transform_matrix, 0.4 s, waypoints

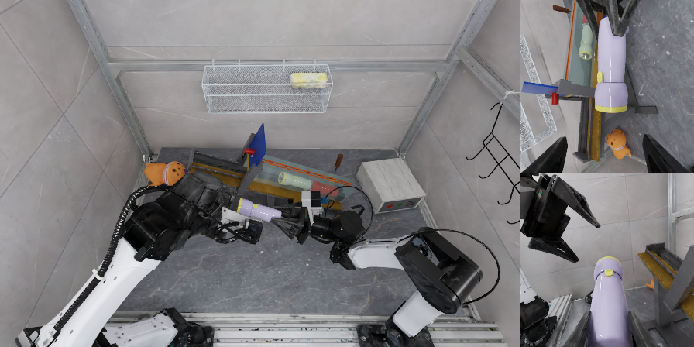R 256 28 268, 16 96 23, 98 -13 -14, 35. L 234 145 341, 62 -34 -71, -66 27 -70, 73. Camera -114 72 896, 63 0 -77, -1 -100 0
right matrix: 0.108 0.981 0.164 0.256 -0.252 -0.132 0.959 0.028 0.962 -0.145 0.232 0.268; gripper: 0.035
left matrix: -0.425 -0.658 0.621 0.234 -0.903 0.266 -0.337 0.145 0.057 -0.704 -0.708 0.341; gripper: 0.073

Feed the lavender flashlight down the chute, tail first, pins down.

right matrix: 0.112 0.982 0.155 0.257 -0.244 -0.124 0.962 0.030 0.963 -0.145 0.226 0.269; gripper: 0.000
left matrix: -0.449 -0.667 0.594 0.234 -0.891 0.287 -0.351 0.140 0.064 -0.688 -0.723 0.331; gripper: 0.072
